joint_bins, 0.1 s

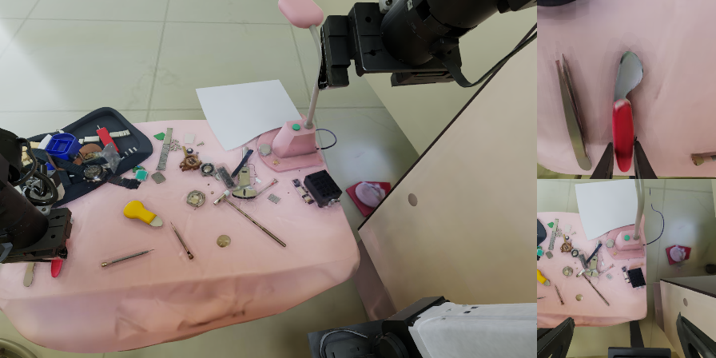R joints 16 78 100 -84 8 14, 277 -173 318, 48 0 -88, 2 -100 1, 92. L joints 11 92 47 -46 1 11, 236 279 17, -1 -1 -100, 2 -100 1, 16. Camera -1 12 531, 55 -18 -81, -17 -98 10

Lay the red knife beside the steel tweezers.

128 128 128 128 128 128 255 128 128 128 128 128 128 83
